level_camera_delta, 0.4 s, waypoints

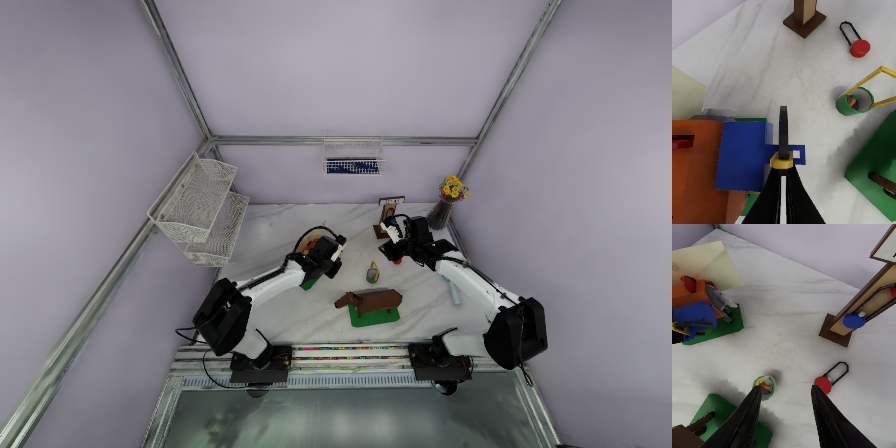R 202 702 471, -40 73 56, 82 1 57, 49. L -2 764 434, 33 78 53, 79 8 -61, 5. Camera 892, 1 77 63, 100 -1 0

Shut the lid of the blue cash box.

R500501499500500500501 L490504480461497528495
